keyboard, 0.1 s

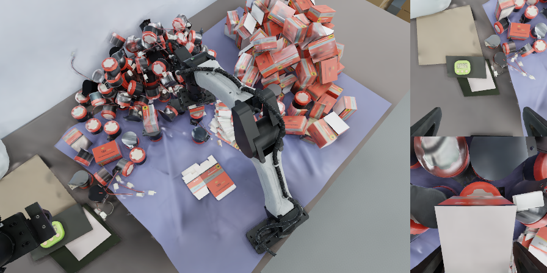R -32 735 481, -4 99 17, 95 -2 31, 73. L -355 501 41, -26 89 38, 85 2 53, 94. Camera 800, 0 90 43, 100 0 0

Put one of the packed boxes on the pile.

R> x11
